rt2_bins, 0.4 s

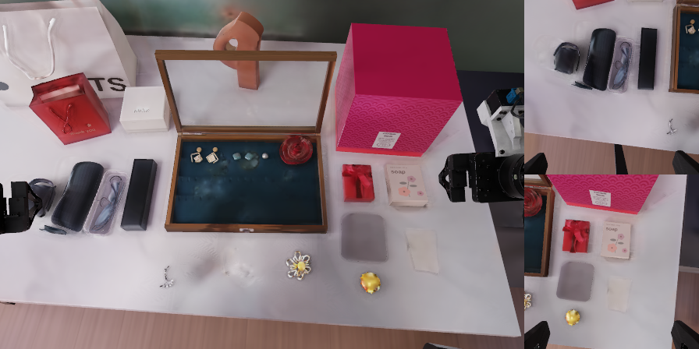R 273 -359 298, 46 -1 -89, -2 -100 1, 95. L 272 352 300, 46 0 -89, 0 -100 0, 95. Camera 24 -13 807, 48 -3 -88, -7 -100 0

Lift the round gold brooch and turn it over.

0 113 146 96 126 146 144 17 128 128 128 128 128 128 0
